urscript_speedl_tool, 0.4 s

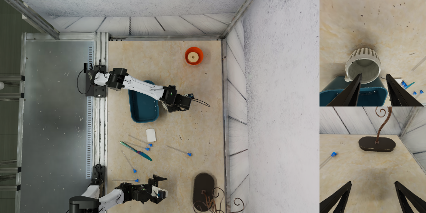R 26 1233 -385, 86 50 -8, -7 -5 -100, 96. L 76 1201 85, 13 99 -12, 25 -15 -96, 51. Camera 1311, 0 100 6, 100 0 0

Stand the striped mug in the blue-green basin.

speedl(in_tool([0.000, 0.000, 0.000, 0.00, 0.00, 0.00]), a=5) # right
rq_move(0) # right
speedl(in_tool([-0.021, 0.026, 0.069, 0.00, -0.02, 0.01]), a=5) # left
rq_move(123) # left
